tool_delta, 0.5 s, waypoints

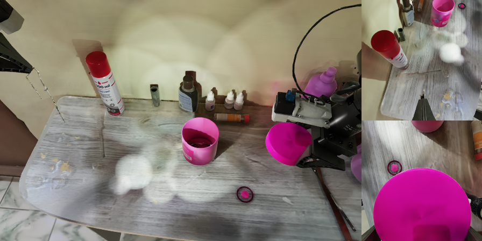R 226 450 253, -35 93 7, 27 3 96, 88. L -319 340 374, 67 74 7, 12 -1 -99, 1. Camera 595, -3 82 57, 100 4 0

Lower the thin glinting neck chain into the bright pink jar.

R500500500500500500460 L499499502499499500499
